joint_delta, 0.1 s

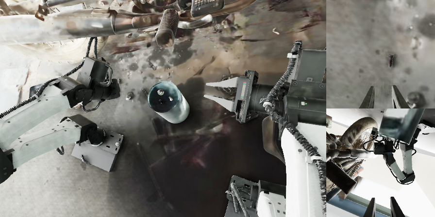R joints 6 67 44 -36 -81 103, 198 -100 244, -3 99 -14, -94 -7 -32, 22. L joints -10 58 21 -36 -14 -33, 187 296 25, 33 18 -93, 42 -91 -3, 25. Camera 49 -192 712, 16 37 -92, 33 -90 -30

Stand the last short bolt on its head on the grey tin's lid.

R500500500500500500501 L562539515611544605499
